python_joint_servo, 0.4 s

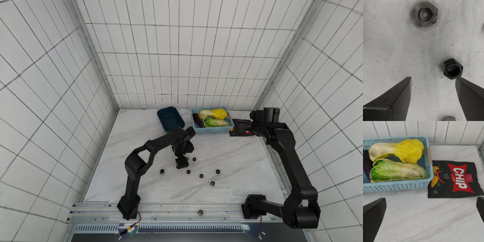R joints 0 69 75 -45 0 -1, 350 -304 292, 77 0 -64, 1 -100 1, 86. L joints -41 113 86 -65 0 32, 270 67 61, -2 3 -100, -96 -28 2, 42. Camera -143 68 880, 66 -2 -75, 0 -100 2
right.servo_j([0.004, 1.210, 1.314, -0.792, 0.002, -0.019])
right.gripper.move(0.086)
left.servo_j([-0.723, 1.970, 1.505, -1.141, -0.007, 0.560])
left.gripper.move(0.042)

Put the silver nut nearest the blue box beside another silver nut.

left.servo_j([-0.787, 2.211, 1.796, -1.197, -0.007, 0.613])
left.gripper.move(0.041)
